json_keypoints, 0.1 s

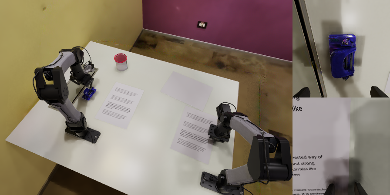R 221 -317 17, -1 -1 -100, -6 -100 1, 28. L 243 496 98, -1 0 -100, -6 -100 0, 80. Camera -208 -71 916, 51 19 -84, 35 -94 1
{"right": {"points": [222.3, -315.4, 137.0, 222.4, -292.6, 16.8, 219.4, -340.6, 17.3]}, "left": {"points": [244.3, 496.4, 218.0, 240.2, 446.4, 98.2, 246.3, 545.8, 97.8]}}

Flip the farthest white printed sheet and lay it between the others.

{"right": {"points": [222.5, -315.4, 137.0, 222.7, -291.5, 16.7, 219.6, -341.6, 17.3]}, "left": {"points": [244.2, 496.4, 218.0, 240.2, 446.1, 98.2, 246.3, 546.0, 97.8]}}
